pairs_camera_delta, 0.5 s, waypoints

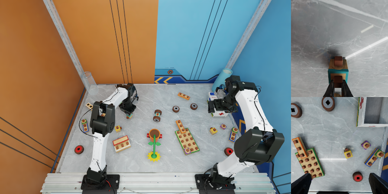R 418 82 799, 0 49 87, 100 -1 0, 94. L -120 119 982, 0 67 75, 85 39 -36, 12. Camera 871, -1 -65 -76

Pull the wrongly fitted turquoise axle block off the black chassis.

R: position x=+0 y=+0 z=+0 rotation rx=+0.1 ry=+0.3 rz=+0.2 | L: position x=+25 y=-40 z=-32 rotation rx=-4.7 ry=-4.1 rz=-31.2 grip=-12
